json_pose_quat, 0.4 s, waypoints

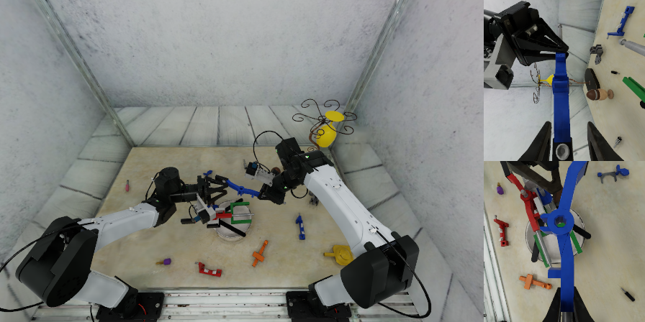R 284 -125 225, 11 53 -84, 93 -34 -10, 11. L 310 4 224, 18 -98 -10, -10 9 -99, 32. Camera -55 -55 792, 66 -1 -75, -1 -100 0
{"right": {"position": [0.284, -0.125, 0.225], "rotation": [0.197, -0.794, -0.539, -0.200], "gripper": 0.011}, "left": {"position": [0.310, 0.004, 0.224], "rotation": [0.034, -0.100, 0.736, -0.668], "gripper": 0.032}}

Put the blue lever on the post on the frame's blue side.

{"right": {"position": [0.282, -0.122, 0.225], "rotation": [0.205, -0.791, -0.540, -0.201], "gripper": 0.000}, "left": {"position": [0.323, 0.096, 0.244], "rotation": [-0.016, -0.292, 0.702, -0.650], "gripper": 0.033}}
